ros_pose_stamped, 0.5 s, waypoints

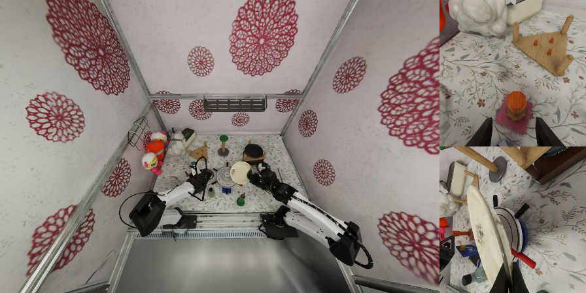R 226 -138 158, 64 44 -62, -12 -75 -65, 4. L 293 227 105, 77 34 -54, 39 -92 -2, 46. Camera -129 58 897, 64 0 -77, -1 -100 -1
right_pose: {position: {x: 0.2256, y: -0.1379, z: 0.1579}, orientation: {x: -0.884, y: 0.172, z: -0.304, w: 0.310}}
right_gripper: {position: 0.0042}
left_pose: {position: {x: 0.2925, y: 0.2269, z: 0.1047}, orientation: {x: -0.860, y: -0.172, z: -0.468, w: 0.105}}
left_gripper: {position: 0.0456}

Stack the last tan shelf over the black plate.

right_pose: {position: {x: 0.2304, y: -0.1153, z: 0.1426}, orientation: {x: -0.789, y: 0.373, z: -0.206, w: 0.442}}
right_gripper: {position: 0.0000}
left_pose: {position: {x: 0.3810, y: 0.1867, z: 0.1281}, orientation: {x: -0.865, y: -0.205, z: -0.450, w: 0.085}}
left_gripper: {position: 0.0375}
